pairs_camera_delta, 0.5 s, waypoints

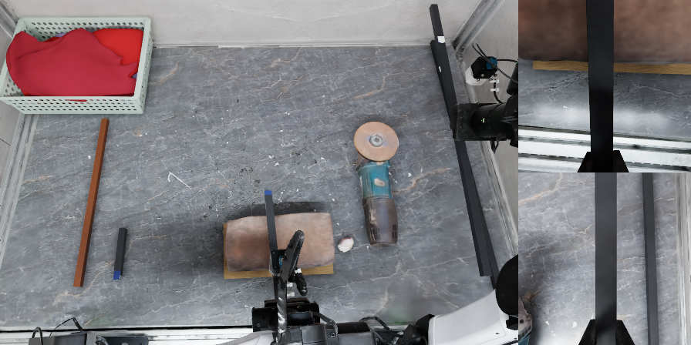R 409 -100 726, 1 -10 100, 100 0 -1, 14. L 37 239 621, -6 5 100, 100 -7 6, 14. Camera 781, 0 -37 -93

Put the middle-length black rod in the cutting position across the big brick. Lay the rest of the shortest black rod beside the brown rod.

R: position x=-190 y=+39 z=-47 rotation rx=+0.3 ry=+0.6 rz=+6.5 grip=-14 | L: position x=-115 y=-165 z=+37 rotation rx=-1.0 ry=+3.9 rz=+2.2 grip=-14
